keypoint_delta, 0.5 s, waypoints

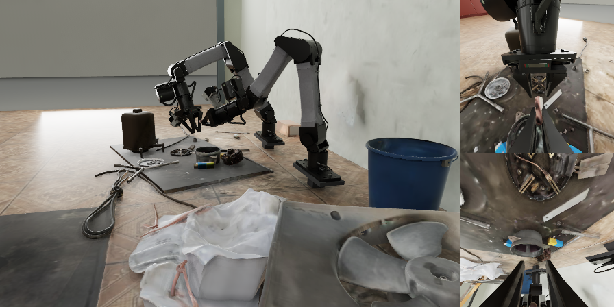R -143 294 1405, 31 92 -22, 59 -1 81, 35. L -99 256 1369, -72 41 55, 61 -1 80, 9. Camera 410, 0 27 96, 100 0 0

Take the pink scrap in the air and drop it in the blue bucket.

R492507568497507514481507534 L555476445490527466504526477
